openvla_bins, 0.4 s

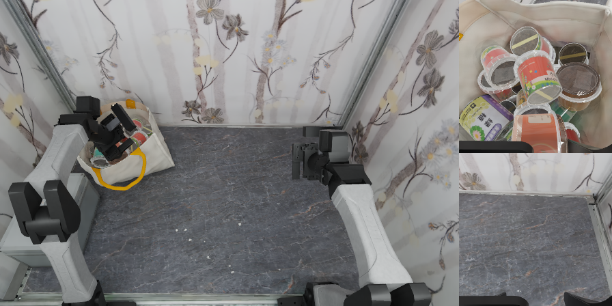R 234 54 813, -4 -17 99, 100 -3 3, 74. L -409 -15 941, 16 12 98, 61 77 -19, 73. Camera 895, 2 -62 -78

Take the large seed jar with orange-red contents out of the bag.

128 128 128 128 128 128 254 124 134 143 128 128 128 251
